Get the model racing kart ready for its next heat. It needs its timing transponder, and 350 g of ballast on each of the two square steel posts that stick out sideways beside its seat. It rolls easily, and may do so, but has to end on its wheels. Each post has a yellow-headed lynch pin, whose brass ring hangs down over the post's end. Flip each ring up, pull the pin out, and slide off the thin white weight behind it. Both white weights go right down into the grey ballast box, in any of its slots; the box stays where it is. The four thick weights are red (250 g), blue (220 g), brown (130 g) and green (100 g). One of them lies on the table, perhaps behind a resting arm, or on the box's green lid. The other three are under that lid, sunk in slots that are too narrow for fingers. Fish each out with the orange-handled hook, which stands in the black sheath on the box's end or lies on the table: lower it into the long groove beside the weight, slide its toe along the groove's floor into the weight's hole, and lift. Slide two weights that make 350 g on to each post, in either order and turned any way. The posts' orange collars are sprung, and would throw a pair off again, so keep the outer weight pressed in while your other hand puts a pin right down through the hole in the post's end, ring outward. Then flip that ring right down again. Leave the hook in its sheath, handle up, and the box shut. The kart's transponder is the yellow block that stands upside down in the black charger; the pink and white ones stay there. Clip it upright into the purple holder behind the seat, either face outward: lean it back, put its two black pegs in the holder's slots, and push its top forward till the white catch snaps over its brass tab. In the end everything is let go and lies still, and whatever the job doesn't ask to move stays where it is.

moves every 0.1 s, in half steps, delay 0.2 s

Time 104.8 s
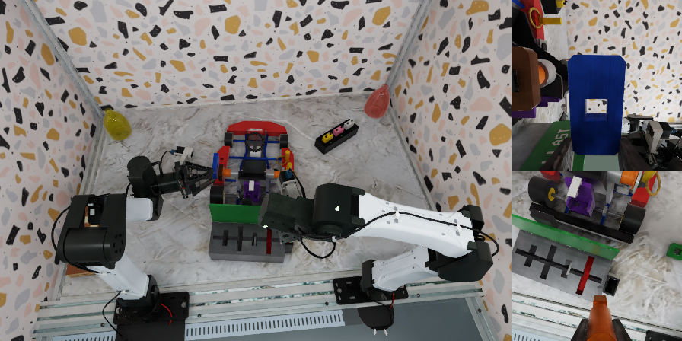C558 R517674322483589542596505528019 L468687365598503519503400502036

R525510512509528491490 L486538503498508500490
R525510512509526491490 L486532503498506500490
R525508512509522491490 L486534501496506500490
R525506510509520491490 L488534499494506500490
R525504510509516491490 L490528495494506498490
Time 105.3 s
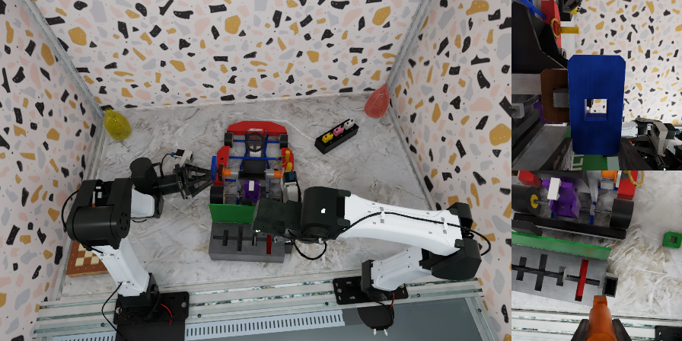C558 R517677323490590543599505513019 L465695369598504519503400503036

R525506510509516489490 L490526495492506497490
R525508510509518489490 L488526495492506497490
R527510510509520487490 L488526495490506499490
R527506510509516489490 L490522495490506499490
R527504510509514489490 L492520493488506499490
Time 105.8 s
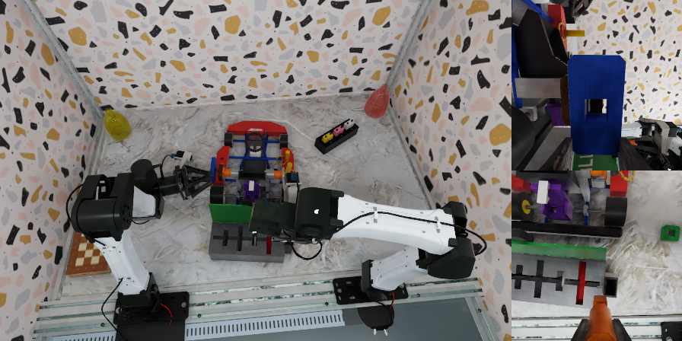C558 R517679323494590543600505504019 L464698370598504519503400501036

R527502510509512489490 L493520489486506497490
R525500510509510487490 L493520487486506497490
R525500510509508487490 L493520487486506497490
R525498510511506487490 L493518487486506497490
R525494510511504489490 L495516490486506497490
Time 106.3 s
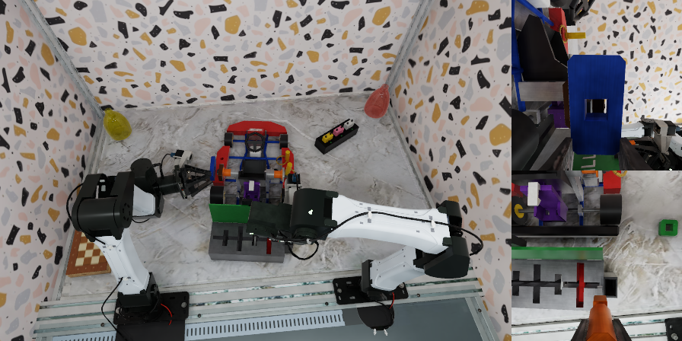C558 R517680323496590543600505498019 L464699371598504519504400500036

R525494510511504489490 L499514490488504499490
R522494508509502491490 L500510494490502499490
R516496505507502492490 L500506496
R510498503
R504500500
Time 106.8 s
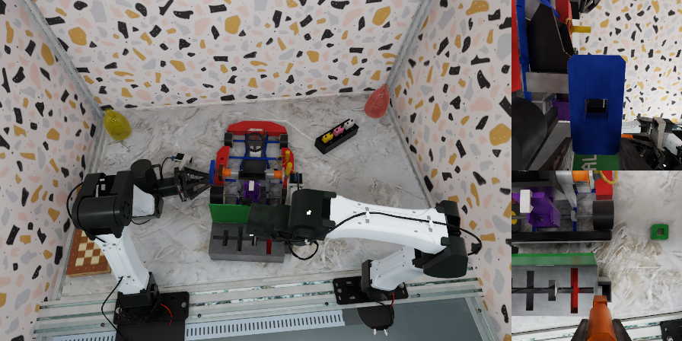C558 R519680324500589546600502496019 L463701369599504517503400506036

hold
L500496498
L500496500
L500496500
L500496500
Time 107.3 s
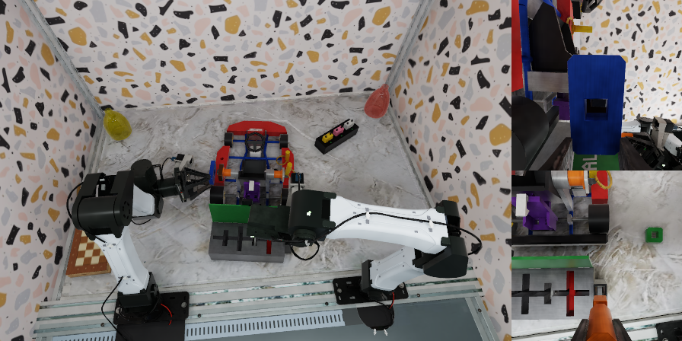C558 R520679325502588548600500495019 L463702369599504517503400506036

L500496498
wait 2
R498506496 L504498498
R498510494 L508498499500500502490
R499512492 L510496499
R498510494 L514494499502502504490
R496504496 L512496501
L510500503
R496496500 L510502507
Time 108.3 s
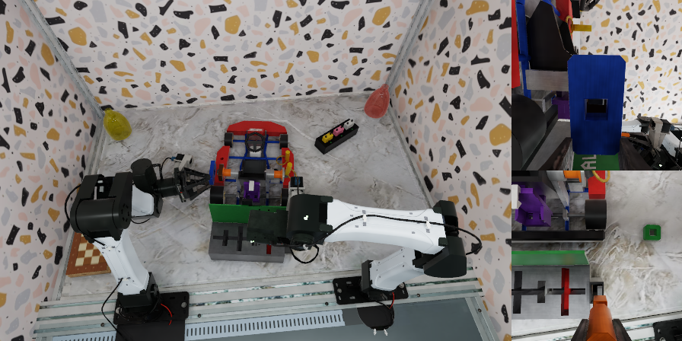C558 R521682323504588547600498496019 L463701369599505516504400506036

R498496500 L507500509
R498496500 L507498509
L507496509
L505496508
L504496506
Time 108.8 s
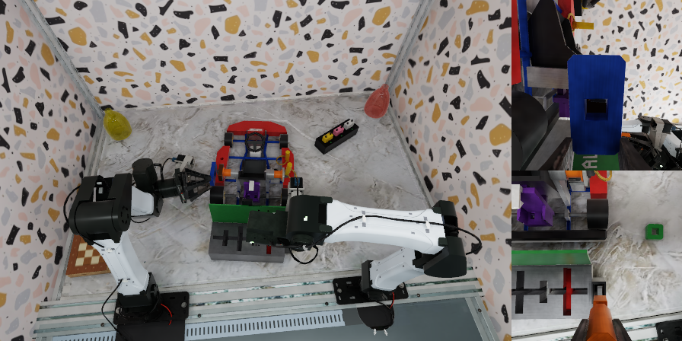C558 R520682323503588548600499495019 L464702368599505516504400507036

L502498504
hold
hold
hold
hold
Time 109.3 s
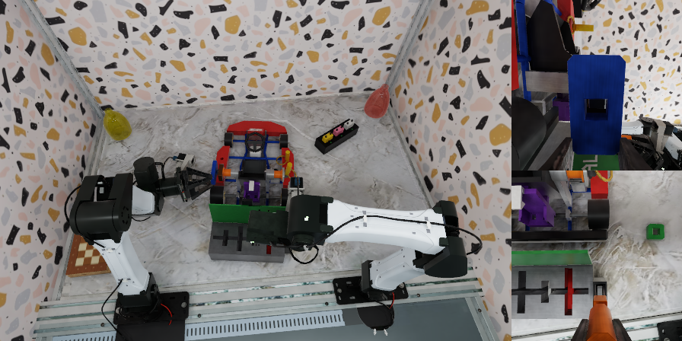C558 R520682323502588548600500495019 L464701369598506516505400506036

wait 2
R500504500 L502498500
R498508500 L504498500
R500512500 L508498501
R498514500 L508498499
R498516500 L508500499
R498514500 L508502499
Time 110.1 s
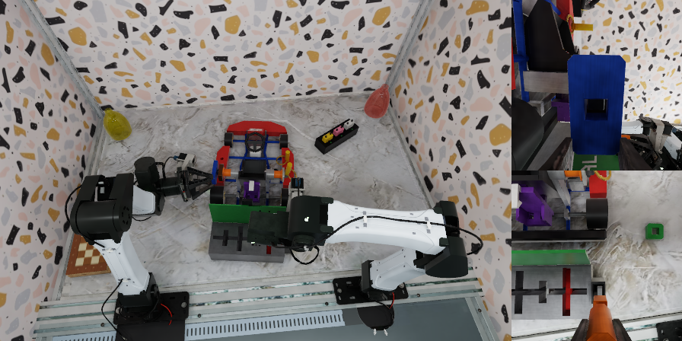C558 R521683323503588548600499495019 L465701369599506516505400506036

R498512500 L506502496
R498512500 L506502494
R498508500 L507502492
R498504500 L505502490
L505502490504504500490
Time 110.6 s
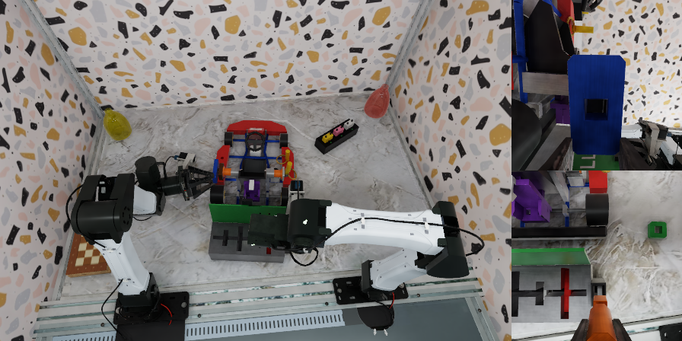C558 R521686323503588548600499495019 L466701370598506518505400508036

L505502490504504500490
L505502490504504500490
L505502490
L505502492
L500500494
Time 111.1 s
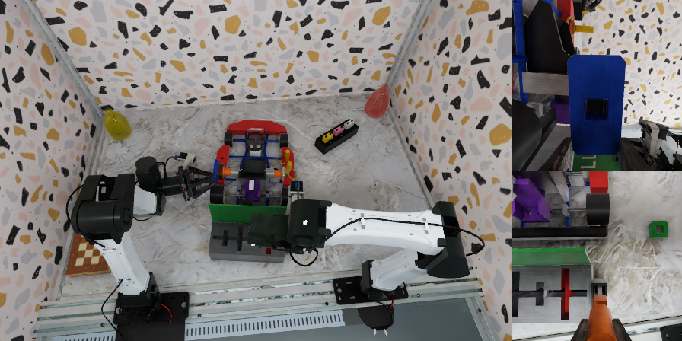C558 R520686323502588548600500495019 L466701370598506518505400507036

L500500496
L498500496
hold
hold
hold
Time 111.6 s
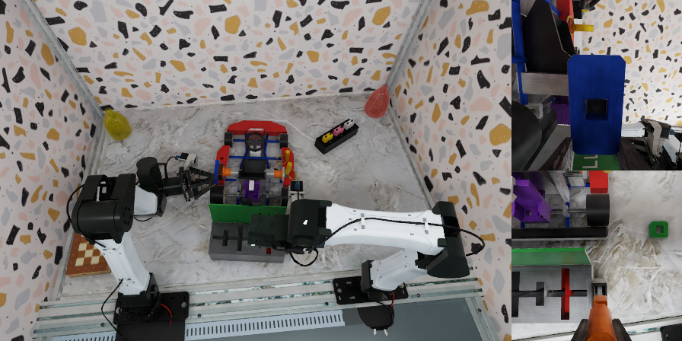C558 R520686323502588548600500495019 L467701369598507517506400505036

hold
hold
hold
R498510500 L502498500
R494520502500498502490 L506498500
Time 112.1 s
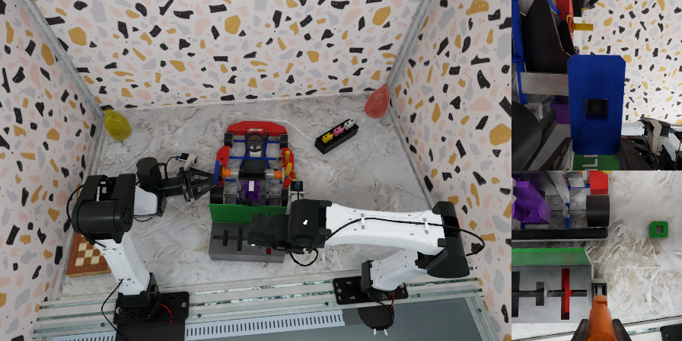C558 R520686323502588548600500495019 L467701369598506516506400505036

R494534502 L508498499
R494542502 L510500499
R494544502 L510500499
R492544501 L508500501
R490538501 L508500501
R492534501 L508500501
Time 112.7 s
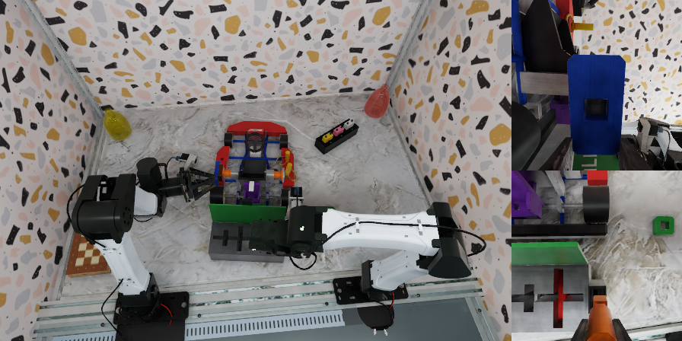C558 R521693323503588548600499495019 L467701369598506516505400506036

R492528501 L508500501
R494526502500500502490 L508500503
R498516500 L508500503
R498510500 L506500502
R498504500498498498520 L504500502
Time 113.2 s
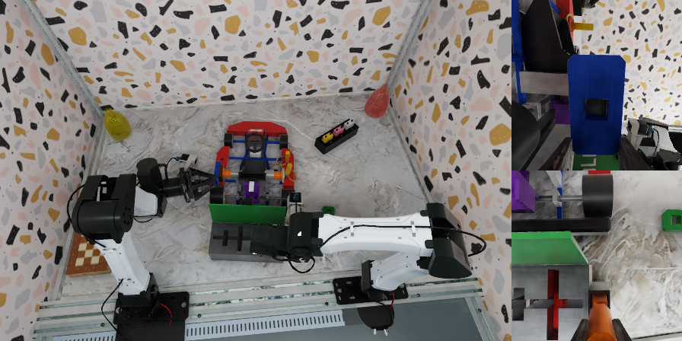C558 R521700323502588548600501495019 L467701368598506516505400507036

R498504500498498498520
R500504500498498498515
hold
hold
hold
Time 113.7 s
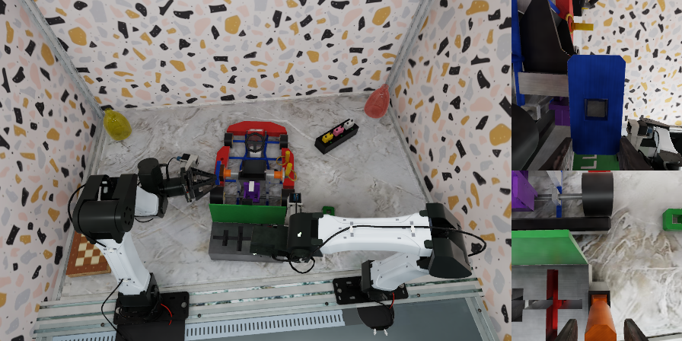C558 R521700323502588548600501495037 L468701369598506516505400507036

R504490496498498496500
R506478494496496494500
R498448504498490498500
R489422511500484502500
R489424513500482504500
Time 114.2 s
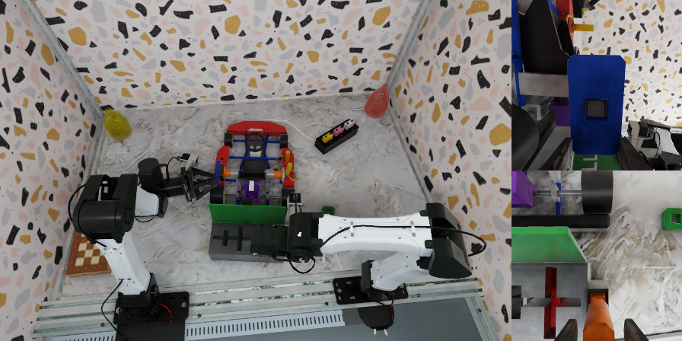C558 R521699323502588547600499497038 L468701369598506517506400506036

R499432536504474504500
R508444555508466505500
R506456553508468505500
R496452556509462509500
R489454561511456511500
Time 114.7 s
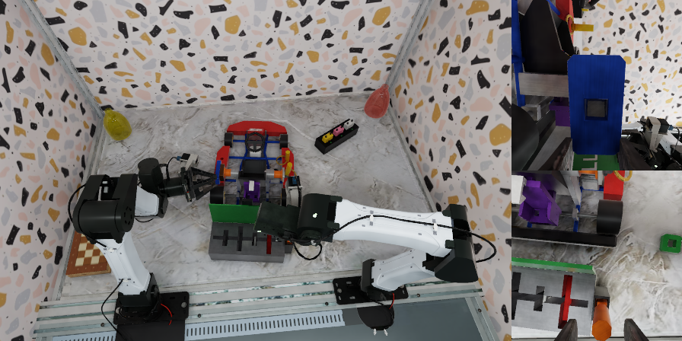C558 R521687329494588547600503508038 L468701369598507517506400506036

R486460557511460511500
R483456563513458513500
R479456565513454513500
R478462557513458513500
R477458565515454517500
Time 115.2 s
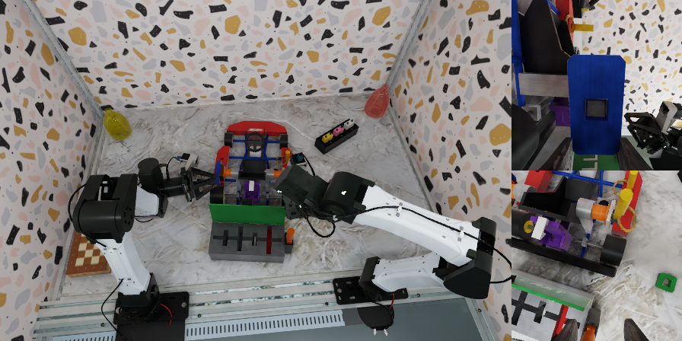C558 R523680340482585549597506525038 L468701369598507517506400506036

R475450568519450519500
R474454558517456519500
R473452566521454520500
R469450572522448522500
R467454562521456520500
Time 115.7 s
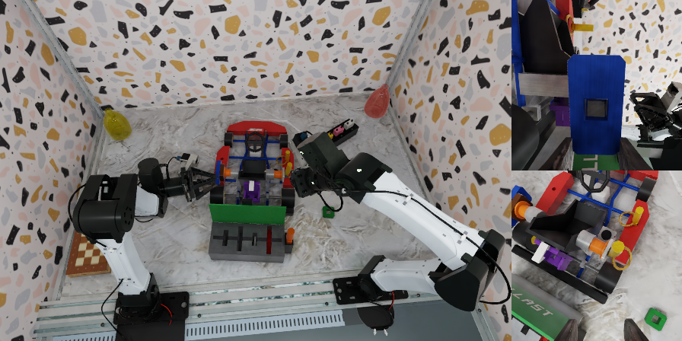C558 R525677353469582547590510543038 L468701369598507517506400506036

R471458570522454522500
R469460572524448524500
R474466584526444526500
R479472591528442526500
R476482582530436526500 L500500504
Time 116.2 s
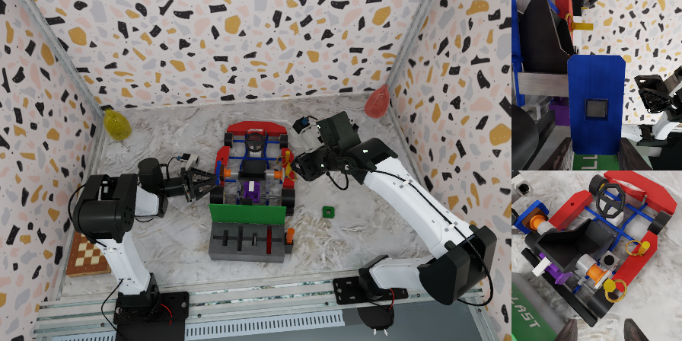C558 R525675364453577542577513562038 L468701369598506516505400506036

R476488578532436526500 L500500506
R479502573534436527500 L500500506
R483514567534436527500 L500500506
R481500545528450522500 L500500504
R485506539528454522500 L500500504
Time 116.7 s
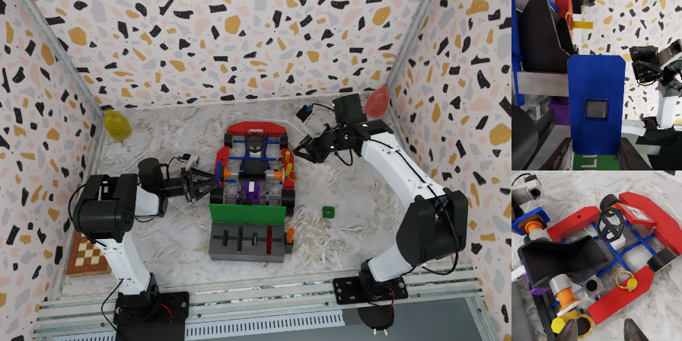C558 R527682382433568530552515584038 L468701368599506515505400506036

R489514537528454522500 L500500504
R491516537524460522500 L500500504
R499536538521462520500 L500500504
R498538530519464519500 L500500504
R498534528519466519500 L500500504
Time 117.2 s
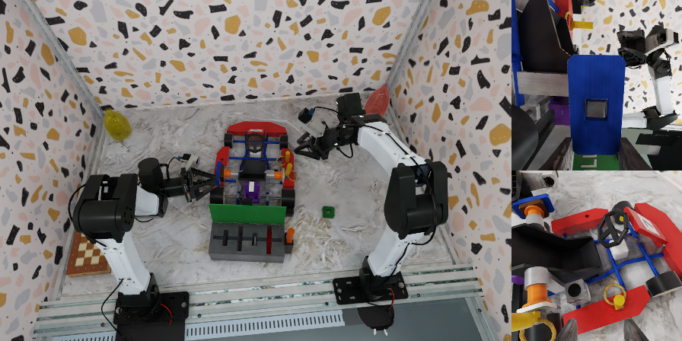C558 R528691390422560518530510595038 L468701368599506515505400506036

R497522518513474517500 L500500504
R497516512511478517500 L500500504
R495510510509482517500 L500500504
R495512510507484515500 L500500504
R497514510503486514500
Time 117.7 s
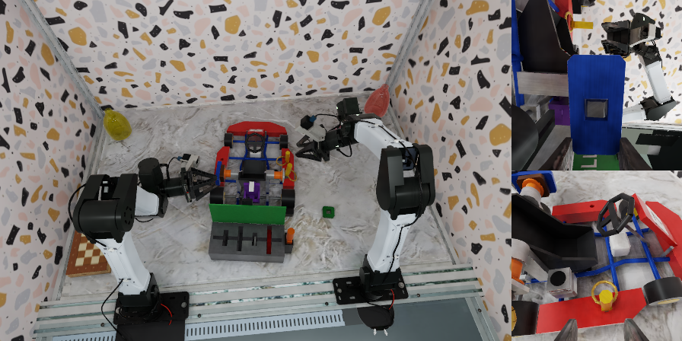C558 R529699393418556510515505599038 L468701368599506515505400506036

R497512508501488512500
R497506508501490512500
R498506506499492512500
R498506506499492514500
R497508508499494514500
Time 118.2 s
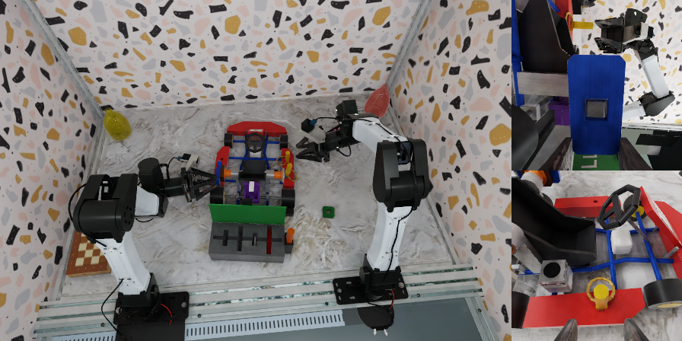C558 R530704395416554506508501600038 L468701368599506516505400506036

R498504506497494512500
R496498504497496512500
R496492504497498512500
R496492504497498512500
R496492504497498512500
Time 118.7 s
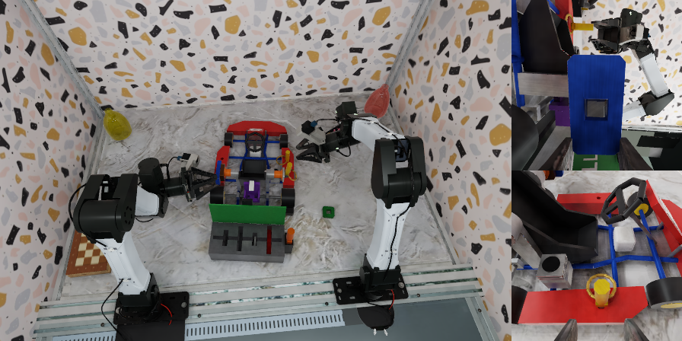C558 R530706396416553504505501600038 L468701369598506517506400506036

R496492504497498512500
R496494502497500510500
R496496500498500506500
hold
hold
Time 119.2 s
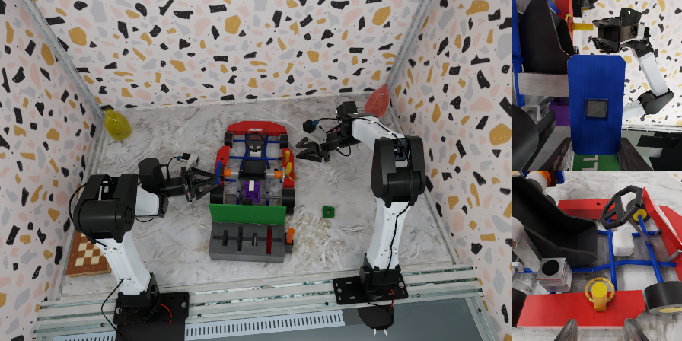C558 R530705396413550503504501600038 L468701369598506517506400506036

hold
hold
hold
hold
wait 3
R488510503
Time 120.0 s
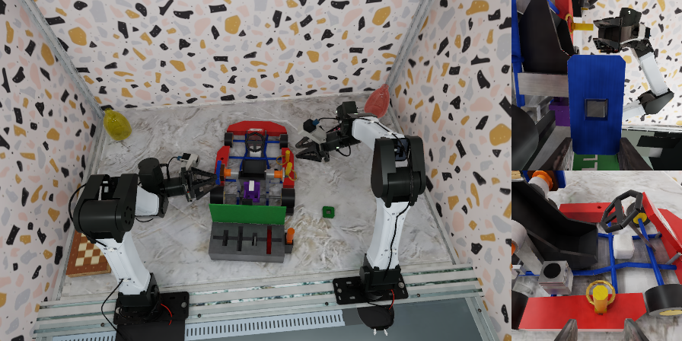C558 R529705396413549503504501600038 L468701369598506517506400506036

R477518508500502500500
R479516509
R474520504
R474520500
R474522500
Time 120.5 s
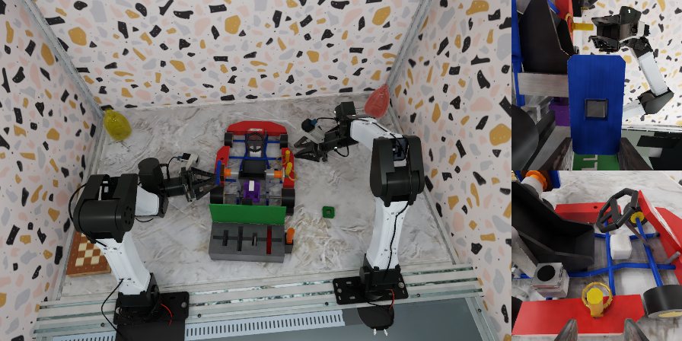C558 R528706397413548504506502600038 L468701369598506517505400506036

R476520500
R480518503
R486516501
R488516501
R486518499500500496500
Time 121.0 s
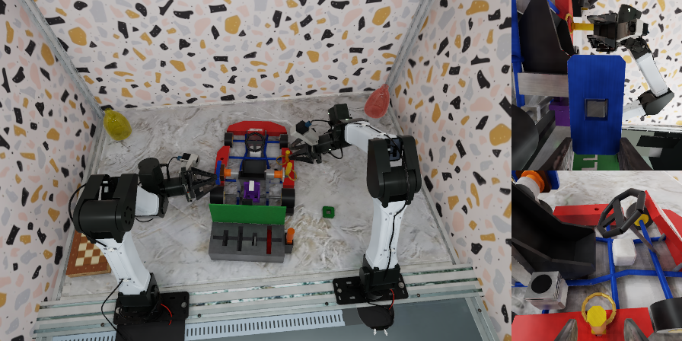C558 R524708397412547504506503600038 L468701369598506517505400506036

R484518499
R486518499
R492514499
R496514500502500494500
R498514500502500494500
